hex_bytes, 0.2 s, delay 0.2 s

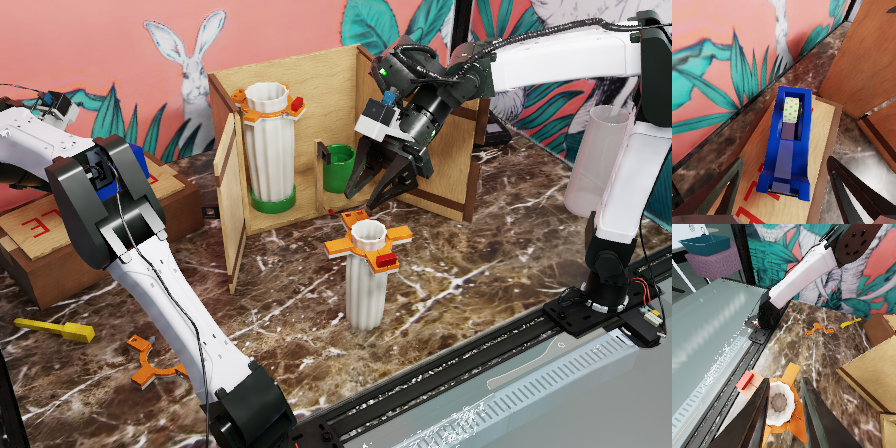R 40 559 772, -58 47 -67, -77 -4 64, 35. L -415 627 933, 29 58 76, 93 -1 -36, 92. Camera 797, 0 62 78, 100 0 0

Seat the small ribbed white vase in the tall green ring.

7DE80281D80E7F2817A488008008008008008000E3
